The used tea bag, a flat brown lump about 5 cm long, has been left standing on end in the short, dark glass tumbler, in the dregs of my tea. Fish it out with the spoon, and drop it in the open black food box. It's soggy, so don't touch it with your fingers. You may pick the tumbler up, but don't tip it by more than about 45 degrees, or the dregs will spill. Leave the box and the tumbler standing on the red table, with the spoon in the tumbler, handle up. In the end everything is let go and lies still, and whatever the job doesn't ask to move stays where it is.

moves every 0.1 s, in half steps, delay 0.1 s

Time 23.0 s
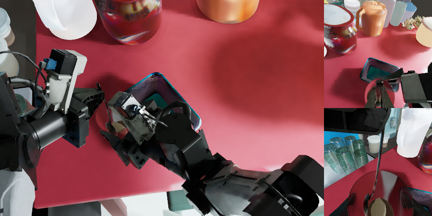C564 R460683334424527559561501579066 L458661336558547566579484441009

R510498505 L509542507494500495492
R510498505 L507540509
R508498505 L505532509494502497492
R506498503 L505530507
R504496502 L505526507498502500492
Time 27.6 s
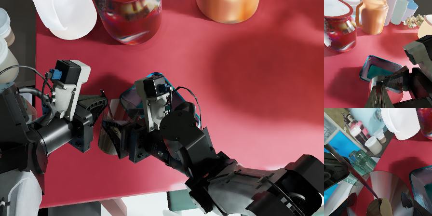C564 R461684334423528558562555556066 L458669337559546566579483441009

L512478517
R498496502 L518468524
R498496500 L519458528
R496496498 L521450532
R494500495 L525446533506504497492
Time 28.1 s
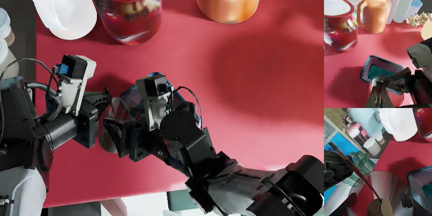C564 R462683335425527560564554555066 L459668339556549566581484443009

R494506495496494502490 L518460522507504495492
R493506493496494502490 L511468513509506493492
R491506491496494502490 L509472507509508493492
R493506493496494502490 L508478505511508493492
R495508493496494502490 L508484503509510493492
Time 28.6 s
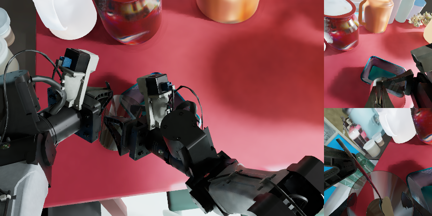C564 R463683336425527561564554555066 L460668340554551567582484445009

R495508493496496502490 L510490499509510493492
R494508495 L509494495507510493492
R498508498 L509496495507510493492
R500508500 L509496495505510494492
R500504500 L509496495505510494492
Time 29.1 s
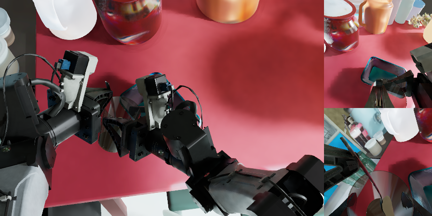C564 R462683335424527559562555556066 L460669340555549567582484445009

L510492497507510495492
L510492497505510494492
L510492497505510494492
L510492497505508494492
L510492497504508496492
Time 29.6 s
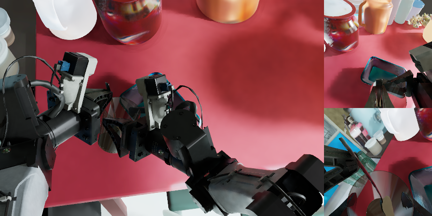C564 R462683335424527559562556555066 L459669340556548567581484444009

R502502502 L510494499502508496492
L508494499502506496492
L508494499500504496492
L506494501
L506496501
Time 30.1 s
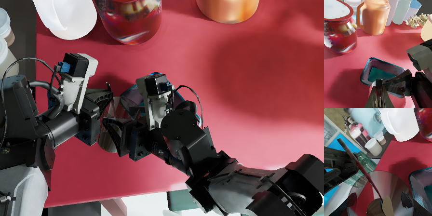C564 R462683335424527559562556555066 L460669339558547567580485442009

L504496500
L502496502
L500496502
L500496502
L500496502
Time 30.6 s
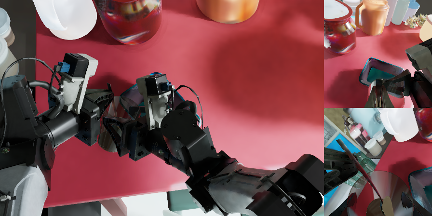C564 R462683335424527559562556555066 L460669339559547566579484441009

L498496502
L498496502
L498496502
L500496502
L499492506504498498492
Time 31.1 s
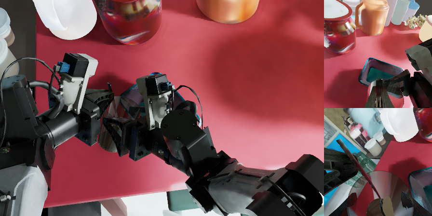C564 R462683335424527559562556555066 L460669339559547566579483441009

L501490510506498497492
L505484513511498495492
L507484511511498495492
L509484509509498495492
R498504496 L513484507508498497492
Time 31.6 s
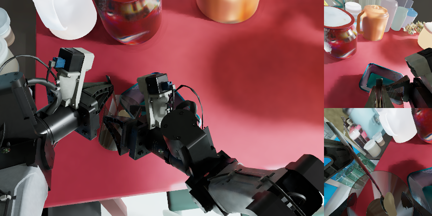C564 R462683336425526561563555554066 L461665342560541569579482442009

R499504494 L517480512506498499492
R497504494 L519478514
R499504494 L518474520
R498504496 L522464524
R498504496 L521458528506498503492
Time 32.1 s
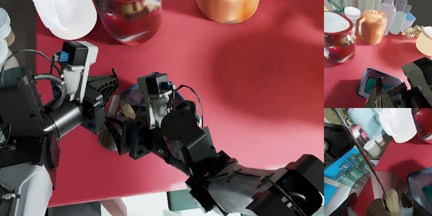C564 R462683336425526560563556554066 L464662344561539569579481441009

R498504496 L519458530506498505492
R500504498 L521458530506498505492
R500504498 L519458532506496505492
L518462534506496505492
L517466532506496505492
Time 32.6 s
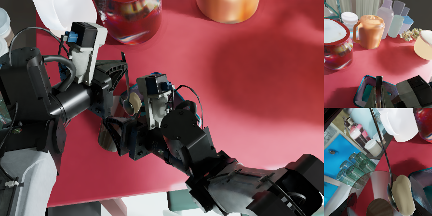C564 R462683336424526559562556555066 L468657348562539568578481440009

L513472530506494505492
L508476523506494505492
L506478521508494505492
L506476521508496505492
L510476523506496505492
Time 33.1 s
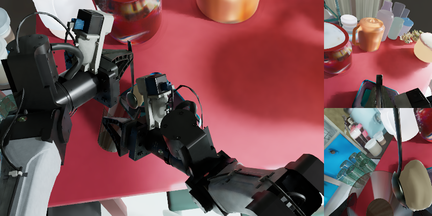C564 R462683335424526559562556555066 L471654351562539569578480441009

L511474525508496505492
L508478523508496505492
R507502507 L496484520505492507492
R507502507 L492484517507492507492
R507502507 L490484515507492507492
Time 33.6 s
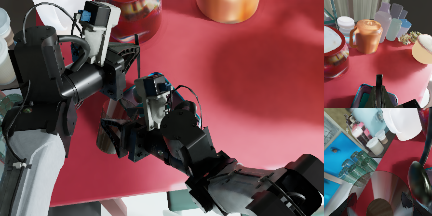C564 R461683334422526557561556556066 L474653353563538567577479440009

R507502507 L491486513507492507492
R506502505 L491486513507492507492
R506502505 L491486513507492507492
R504502502 L493486511507494507492
L495488508506496505492
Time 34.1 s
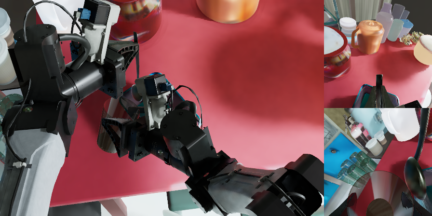C564 R462683335423526558562556555066 L473652354561539569578481441009

L498492504
L498496502
hold
hold
hold
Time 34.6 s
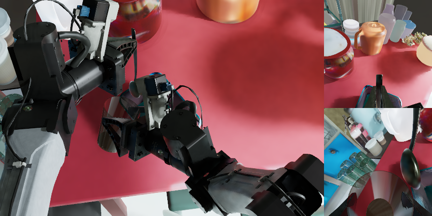C564 R462683335424526559562556555066 L473651354559539571580483442009

hold
R493500507504496496490 L485484508502500498492
R486500517507494495490 L470470519503498494492
R471498531513490489490 L452468533501498492492
R455488545521486490490 L437482542497498490492
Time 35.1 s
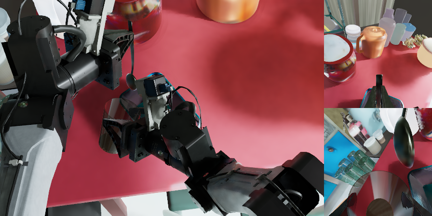C564 R461686335424529558563554555066 L471647357559536572580485442009

R455472545525486495490 L448498533495500489492
R454472549525484495490 L450502531495502489492
R450474555525484493490 L446500532495504489492
R450476557525486495490 L442500536495504491492
R447482559525484493490 L438510536495504489492
